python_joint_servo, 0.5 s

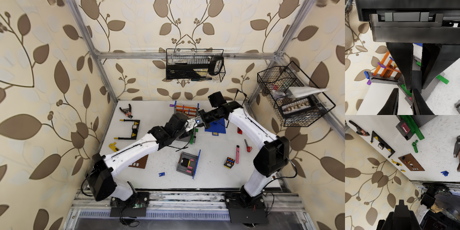R joints 24 102 94 -54 -47 84, 330 -26 245, 0 80 -60, -74 -40 -54, 15. L joints -49 83 71 -21 -14 34, 322 0 264, 71 -46 -54, -71 -42 -57, 19. Camera -127 70 889, 63 1 -78, 1 -100 -1
right.servo_j([0.420, 1.781, 1.647, -0.948, -0.817, 1.474])
right.gripper.move(0.015)
left.servo_j([-0.864, 1.451, 1.241, -0.372, -0.238, 0.594])
left.gripper.move(0.019)

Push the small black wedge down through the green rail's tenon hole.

right.servo_j([0.421, 1.770, 1.641, -0.932, -0.830, 1.470])
right.gripper.move(0.000)
left.servo_j([-0.904, 1.349, 1.246, -0.559, -0.271, 0.570])
left.gripper.move(0.020)
